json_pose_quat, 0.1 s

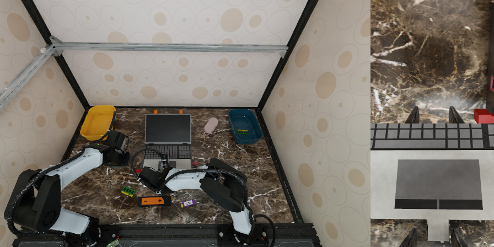R 245 22 33, 58 1 -81, 2 -100 0, 38. L 306 233 72, 36 0 -93, 0 -100 0, 31. Camera -129 -50 875, 65 -2 -76, -1 -100 2
{"right": {"position": [0.245, 0.022, 0.033], "rotation": [0.002, -0.952, -0.009, -0.306], "gripper": 0.038}, "left": {"position": [0.306, 0.233, 0.072], "rotation": [0.000, -0.983, 0.000, -0.184], "gripper": 0.031}}

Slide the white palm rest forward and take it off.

{"right": {"position": [0.246, 0.019, 0.031], "rotation": [0.000, -0.952, -0.003, -0.305], "gripper": 0.039}, "left": {"rotation": [0.001, -0.983, 0.000, -0.183], "gripper": 0.032}}
